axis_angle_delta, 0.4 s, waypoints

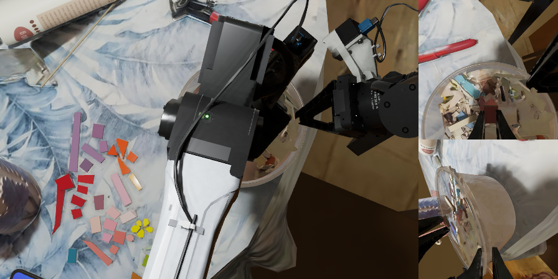R 147 -137 75, 56 52 -65, -47 -45 -76, 13. L 208 -100 103, 0 -42 -91, -100 3 -1, 14. Camera 136 70 807, 12 -13 -98, -76 -66 0

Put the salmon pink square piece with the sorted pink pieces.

right position: 0.0 0.0 0.0; gripper: 0.9
left position: 0.0 -0.1 0.3; rotation: -0.90 0.42 -0.15 0.3; gripper: 1.0
